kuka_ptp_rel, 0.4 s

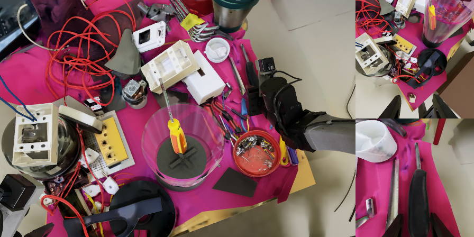R joints 24 118 55 23 18 14, 460 -237 14, 77 2 -63, 2 -100 -1, 38. L joints -27 67 95 -84 11 15, 200 255 335, 39 -40 -83, -71 -71 1, 44. Camera 142 48 863, 31 -7 -95, -21 -98 0

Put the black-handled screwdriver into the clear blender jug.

R: PTP_REL {A1 0.11, A2 -2.46, A3 0.19, A4 -2.27, A5 -0.10, A6 0.32}
R: GRIP(0.0)
L: GRIP(45.0)
